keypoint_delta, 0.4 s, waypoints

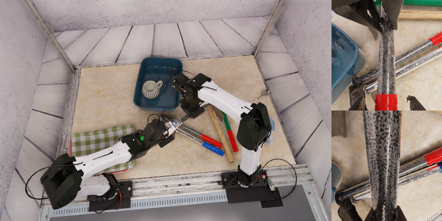R 98 827 425, 0 100 1, 57 1 -82, 22. L 2 827 356, 51 62 59, 55 30 -78, 56. Camera 960, -2 88 48, 100 2 0

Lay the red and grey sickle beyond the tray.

R500500500512500482487500518 L499506502496500503501504496
